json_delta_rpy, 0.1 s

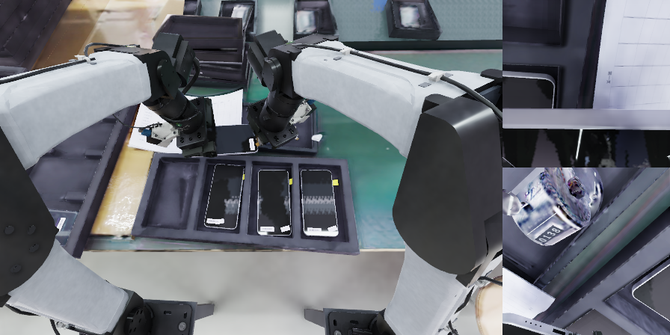R 373 3 93, 11 24 -96, -79 -56 -23, 11. L 371 120 98, 18 -30 -94, 98 15 14, 76. Camera 50 2 551, 48 4 -88, 4 -100 -3

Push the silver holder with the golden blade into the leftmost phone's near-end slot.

{"right": {"position": {"x": 0.1, "y": -0.5, "z": 2.2}, "rotation": {"roll": 0.1, "pitch": -0.2, "yaw": -0.2}, "grip": 0.00}, "left": {"grip": 0.65}}
